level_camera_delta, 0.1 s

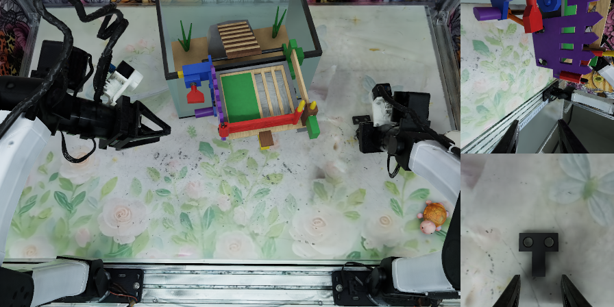R 323 821 353, -5 87 50, 100 1 8, 43. L -140 607 262, 79 61 5, 61 -79 -3, 41. Camera 844, -1 94 34, 100 2 0

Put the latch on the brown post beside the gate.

R499508512501499499499 L500500500500500500499
